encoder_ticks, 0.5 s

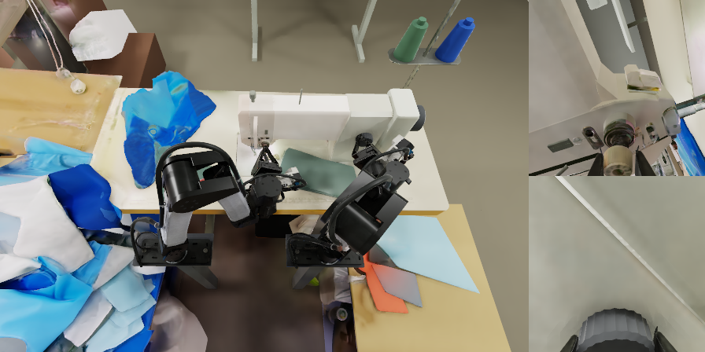R joints -44 75 8 59 -45 39, 294 -335 389, 100 3 -9, -4 -72 -69, 50. L joints -69 111 29 75 -69 105, 273 -36 362, 100 3 -4, -4 35 -93, 20. Camera -193 -32 1077, 47 0 -88, 1 -100 1
1547,2900,2134,2724,1533,2492,50,1269,3305,2374,2901,1258,3240,20

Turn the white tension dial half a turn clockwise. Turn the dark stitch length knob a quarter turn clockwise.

1565,2897,2121,2749,1573,2508,88,1270,3298,2370,2888,1266,3236,44
